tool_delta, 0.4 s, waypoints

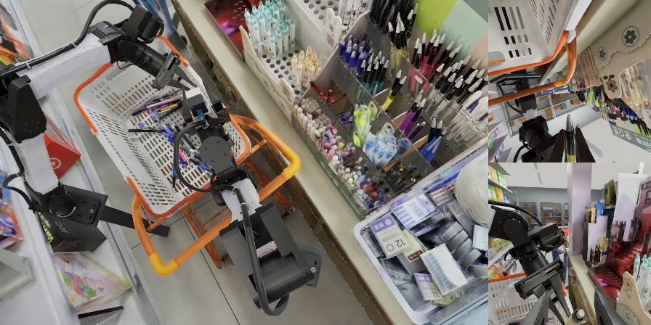R -203 658 382, -32 -17 93, 94 1 33, 42. L -237 754 440, 78 46 -42, 58 -29 76, 8. Camera 907, -13 95 30, 99 14 0

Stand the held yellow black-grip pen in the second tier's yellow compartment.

R506498505501501499501 L486506489497496503492
